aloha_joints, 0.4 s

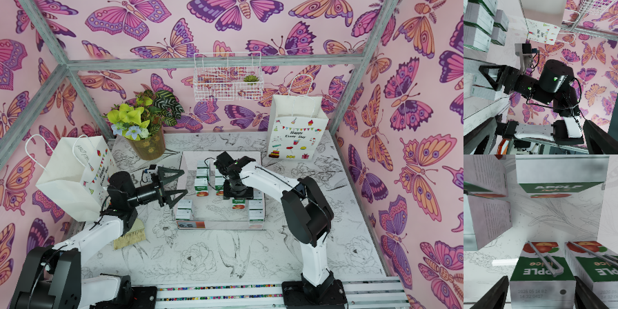R joints 38 113 86 -55 8 41, 331 -75 79, 20 -2 -98, -6 -100 1, 63. L joints -8 73 30 35 59 -91, 300 114 236, 38 -92 -8, 17 -2 98, 92. Camera -133 -40 919, 62 -1 -78, -3 -100 -1
[-0.145, 1.280, 0.524, 0.608, 1.025, -1.593, 0.99, 0.662, 1.968, 1.496, -0.957, 0.140, 0.711, 0.68]

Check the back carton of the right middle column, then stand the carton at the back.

[-0.145, 1.280, 0.524, 0.608, 1.025, -1.593, 1.00, 0.661, 1.982, 1.502, -0.957, 0.143, 0.703, 0.68]
